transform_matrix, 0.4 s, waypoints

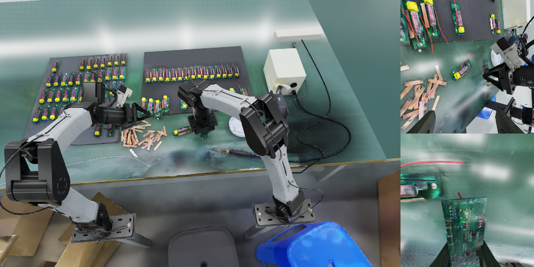R 327 -54 45, -2 -1 -100, 19 -98 0, 30. L 350 163 144, 27 -74 -61, -16 -66 73, 68. Camera -134 -18 870, 48 -3 -87, -8 -100 -1
right matrix: 0.981 0.193 -0.017 0.327 0.193 -0.981 -0.006 -0.054 -0.018 0.003 -1.000 0.045; gripper: 0.030
left matrix: 0.951 -0.160 0.265 0.350 0.096 -0.661 -0.744 0.163 0.294 0.733 -0.614 0.144; gripper: 0.068

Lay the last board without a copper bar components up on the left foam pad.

right matrix: 0.990 0.138 -0.026 0.320 0.137 -0.911 0.388 -0.026 0.030 -0.388 -0.921 0.082; gripper: 0.018
left matrix: 0.945 -0.019 0.327 0.336 0.297 -0.371 -0.880 0.131 0.138 0.929 -0.345 0.145; gripper: 0.069
